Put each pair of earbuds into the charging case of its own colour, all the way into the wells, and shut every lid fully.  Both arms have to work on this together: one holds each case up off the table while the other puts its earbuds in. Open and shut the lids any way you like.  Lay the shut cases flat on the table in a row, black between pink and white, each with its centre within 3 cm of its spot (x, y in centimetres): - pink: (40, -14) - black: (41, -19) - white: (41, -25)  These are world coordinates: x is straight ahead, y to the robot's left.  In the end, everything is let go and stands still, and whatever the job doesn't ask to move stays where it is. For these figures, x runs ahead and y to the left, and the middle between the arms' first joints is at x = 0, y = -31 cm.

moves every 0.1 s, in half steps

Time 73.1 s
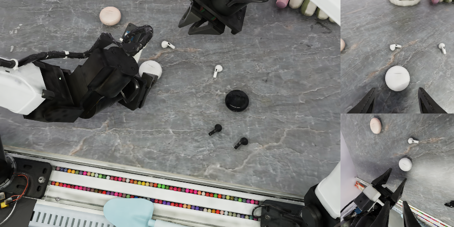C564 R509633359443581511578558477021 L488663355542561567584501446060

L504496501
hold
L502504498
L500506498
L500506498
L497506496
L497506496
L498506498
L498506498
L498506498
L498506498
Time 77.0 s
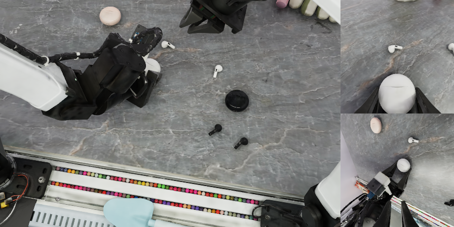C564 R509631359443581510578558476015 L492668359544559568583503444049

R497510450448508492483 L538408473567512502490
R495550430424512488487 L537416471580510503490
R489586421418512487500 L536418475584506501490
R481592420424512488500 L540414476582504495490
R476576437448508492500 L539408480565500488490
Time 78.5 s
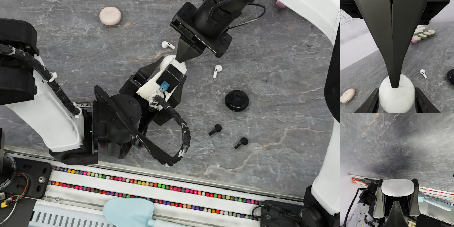C564 R504644346447582478578537449000 L504650349552512585576540448049

hold
hold
hold
R498506500506502501500
R496516501513506502500
R497518507513504502500
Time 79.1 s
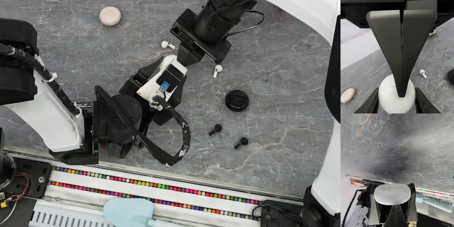C564 R504647344448582477578535448000 L504650349551512585576540448049

R497508519514504501500
R500496535515502503500
R505496540514502501500 L502496498
R510498543514502501500 L504496497
R513498548514500501500 L502496498
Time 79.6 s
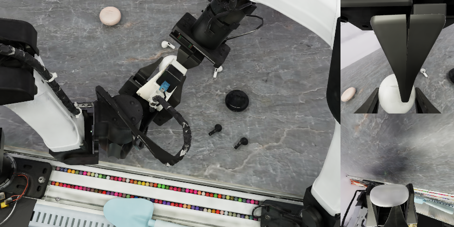C564 R504648344447582478577536448000 L504651349551513585576540449049

R516502554514502499500 L502496498
R517504558514502499500 L502496500
R521504555514502497500 L502494500
R523502557516502497500 L502494500
R542496563517500493514 L504494497
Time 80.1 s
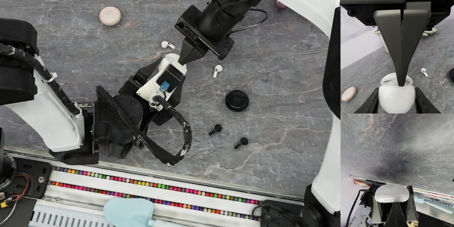C564 R506648349445581479576537447001 L504651349551513585576540449049

R559488564515496491506 L504494497
R580506558511484473520
R594532545506474456515 L496502503
R595562527501464441525 L496504503
R595576517498462433515 L496504503
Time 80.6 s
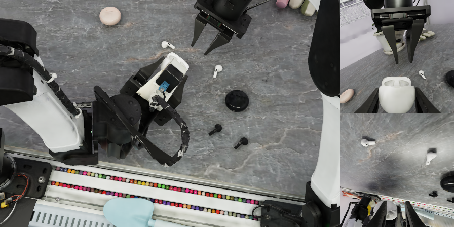C564 R518653361462590479586526455033 L504650349552511584576538448049

R585576508497464440508 L496504503
R573572509500468445500 L496504503
R552560505501476461500 L496504503
R536550506503482473500 L496504503
R523530506503488485500 L498504500
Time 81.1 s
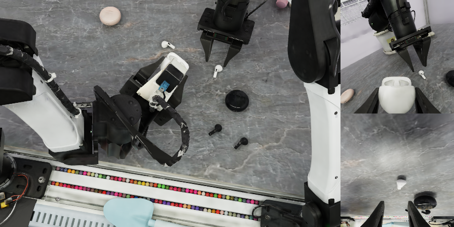C564 R527665362488596474595503468036 L504650349552512584576539448049

R519520505502492489500 L498504500
R513512504500494492500
R513510502500494492500
R512508500501496494500
R510506500501496494500
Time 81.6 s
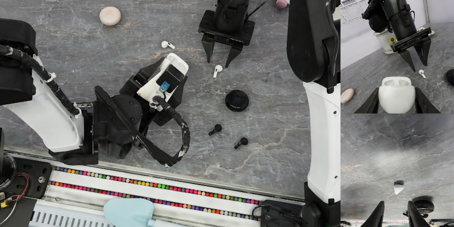C564 R528667362490596475595501469036 L504650349552512584576539448049

R508504500499496496500
R506502499
R504502499
hold
hold
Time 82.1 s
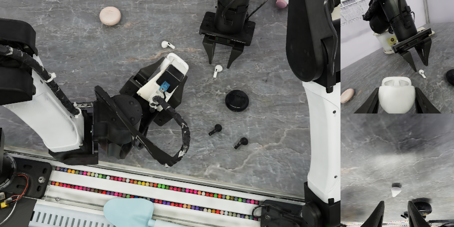C564 R529668362492596474596500471036 L504650349552512584576539448049

hold
R502504502
R503512506
R504520509
R502526512
R501526514
R501524514
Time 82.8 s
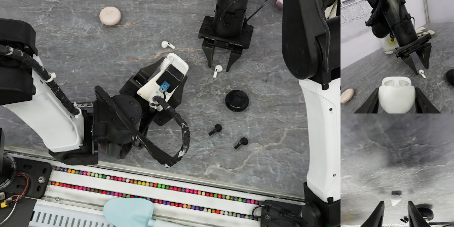C564 R529671362493596472596499472036 L504650349552512584576539448049

R500520512
R501516508
R503512506
R505510503
R503508504
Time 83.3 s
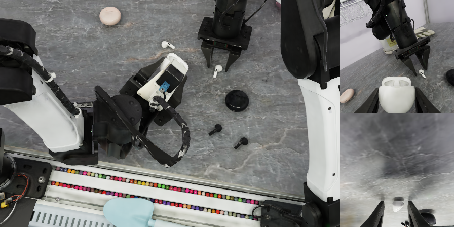C564 R528673363493596474596500472036 L504650349552512584576539448049

R505508503
R505506503
R505506503
R503504504
hold
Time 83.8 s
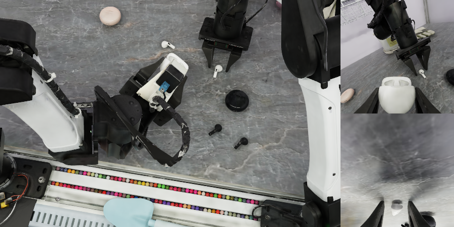C564 R529674364492596474596500471036 L504650349552512584576539448049

hold
hold
R500500500500500500475
R500498500500500500475
R500478498500500498486
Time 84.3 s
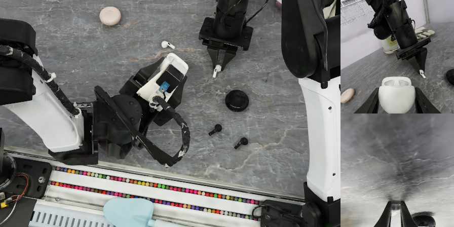C564 R529674364492596474596500471015 L504650349552512585576539448049

R497458496
R490420492505514505500
R485386486510526510500
R475358476515544517507
R467338467521558525500
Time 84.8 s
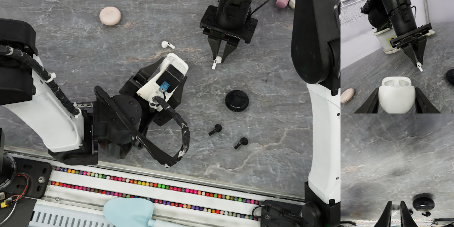C564 R528665363489597477593503464015 L504650349552512585576539448049

R459348457519562527500
R455366456515562528500
R442414464512552522500
R433454468510542521500
R439494479507528515500
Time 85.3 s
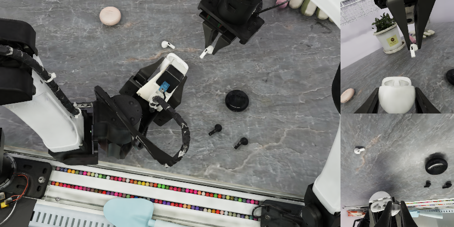C564 R521645354472596494575517436015 L504650349552512585576539448049

R448514492506520511500
R460510505508512511500
R465502509510508510500
R473492509510506508500
R479486506509504506500
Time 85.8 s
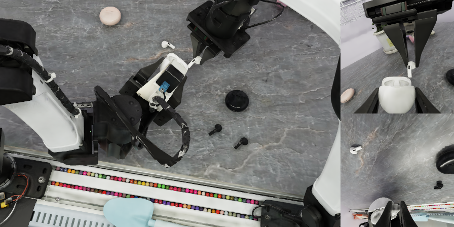C564 R516650353470595495570519431015 L504650349552512585576539448049

R482482503507502507500
R486482503507500507500
R488482500505500505500
R488482500505500505500
R489482498505500505500
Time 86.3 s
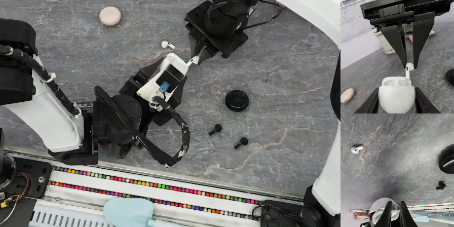C564 R515650354470595496570520431015 L504650349552512585576539448049

R492482500505500505500
R496484501
R498490500
hold
hold
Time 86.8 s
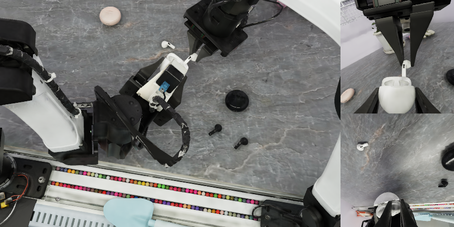C564 R514648354468595498569523431015 L504650349552512585576539448049

hold
R495506497505502503500
R491512494508506509500
R488512490508504509500
R483506495507504507500
R482500503505502505500
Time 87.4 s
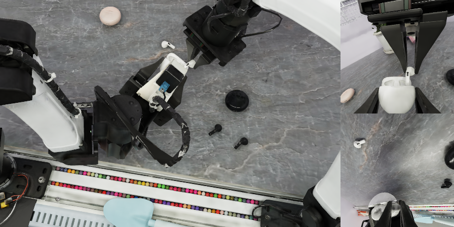C564 R513650351465594501568526431015 L504650349552512585576539448049

R486502503
R494502503
R498502502
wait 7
R498500500
R494494499
R492492500
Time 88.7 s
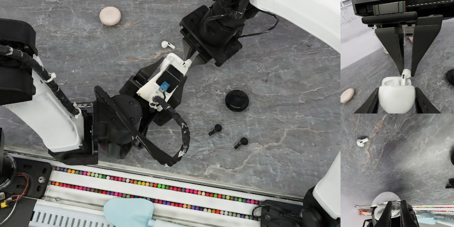C564 R511650351464593502567528431015 L504650349552512585576539448049

R490488500
R492490501
R492490501
R494494501
R494496501
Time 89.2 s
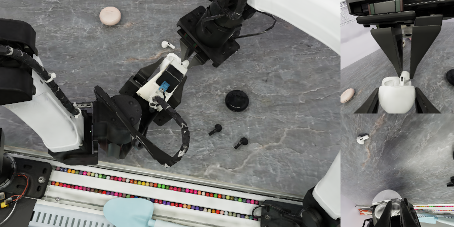C564 R510649351464593502567528431015 L504650349552512585576539448049

R494498499
R494498499
R493502497
R493504497
R493504497
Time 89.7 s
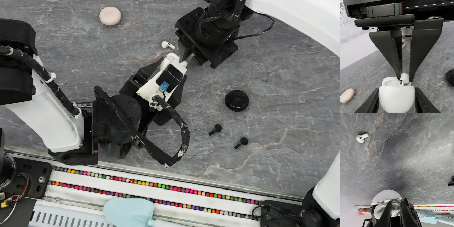C564 R510650350464593502567527431015 L504650349552512585576539448049

R496502499
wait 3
R495502497
R493506493
R490508492
R490506492
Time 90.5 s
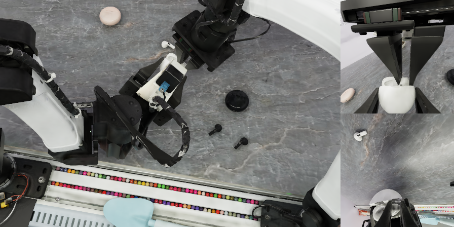C564 R508651349464593502567527431015 L504650349552512585576539448049

R495502495502500500514
R497498496502500502508
R499490494500498502500 L502496500
R501482494499498504500 L504494499
R500472492495498507500 L504496499
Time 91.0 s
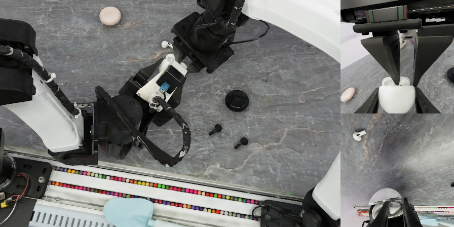C564 R508651349464593503567528431023 L504651349551513585575540448049

R502464489492496510500 L504494499
R504454489490496512500 L502496500
R506448491490494514500
R530446507498490509500
R551442521503484504500
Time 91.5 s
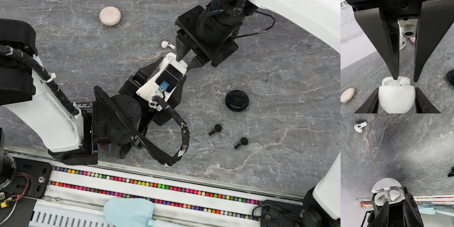C564 R508646348460591497566527430023 L504650349552512585576539448049

R551462543515462495500
R543486555522442488500
R523520555525424481506
R512544553524416475506
R505546548523412473506
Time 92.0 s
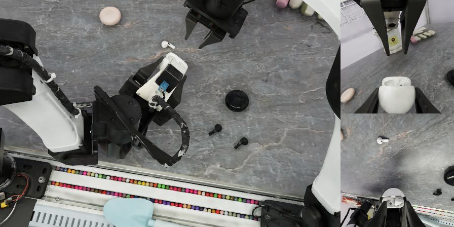C564 R513643359463593498584532457029 L504650349552512585576539448049

R501538549526410475500
R494534544526408475500
R489536537524406475500
R486540533520404474505
R488542533518404474505
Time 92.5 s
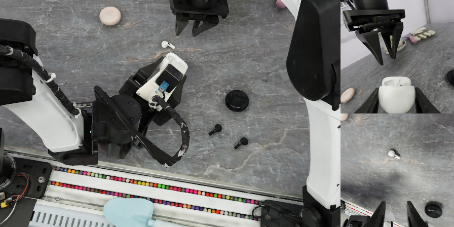C564 R510649368476597498596524511033 L504650349552512585576539448049

R486544533515404473500
R487544531513404473500
R483546530509404472500
R481550528505404473500
R480558526503408471500
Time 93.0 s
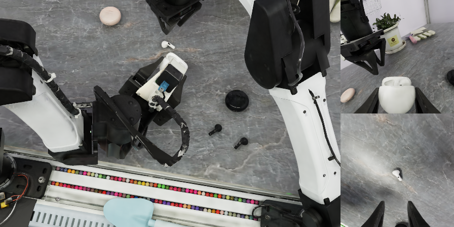C564 R502656378490600501573506568035 L504650349552512585576539448049

R481564520499412472500
R491566508496434476500
R500564500492454481500
R514546489491474485500
R513528495494486489500
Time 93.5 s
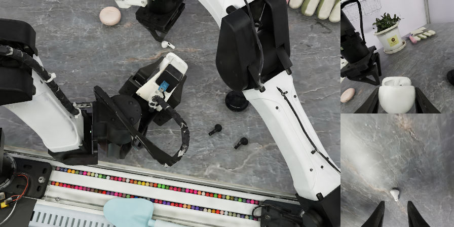C564 R498666380499600500548500588035 L504650349552512585576539448049

R511516496495492493500
R509516496495494495500
R509518494495496495500
R509518492495496493500
R509518494495498495500
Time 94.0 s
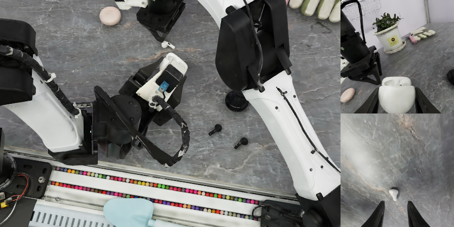C564 R499666380501600500546500589035 L504650349552512585576539448049

R507514495495498495500
R504508497
R504504497
R500496500
R500492500
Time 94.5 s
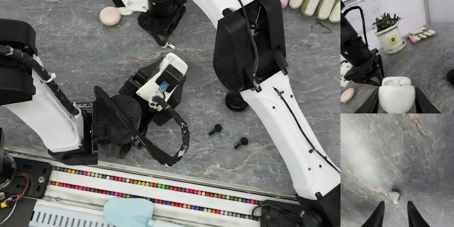C564 R499669380503600498545501589035 L504650349552512585576539448049

R500492500
R498494502
R498494502
R498494502
R498494502
R498494502
R498494502
R498496502
hold
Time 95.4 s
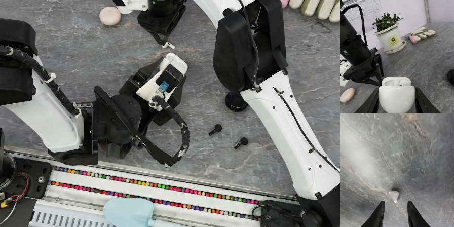C564 R499668380503600498545500589035 L504650349552512585576539448049

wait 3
R498508498
R494516499
R491526498500502500500
R491534498
R489534498
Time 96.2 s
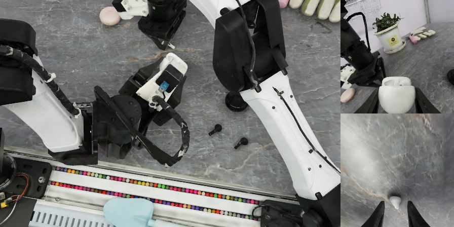C564 R500672379504600496545502589035 L504650349552512585576539448049

R487518505505502503500
R485508509507502505500
R489506506505502505500
R491506504505502503500
R491504504
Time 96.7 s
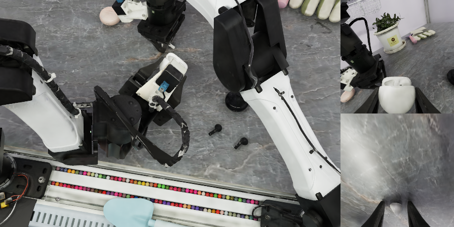C564 R499674379504600496546501589035 L504650349552512585576539448049

R491504504
R491504504
R492504501
R494504499
R496504499
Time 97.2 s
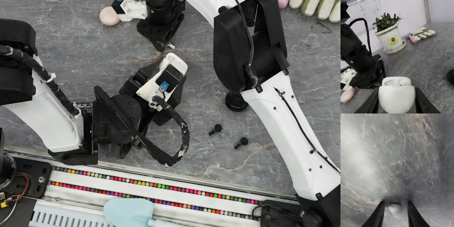C564 R499674379504600498546500589035 L504650349552512585576539448049

R496504499
R496504499
R496504499
R496504499
R496502499
R496502499498500502476
R496502499498500502476
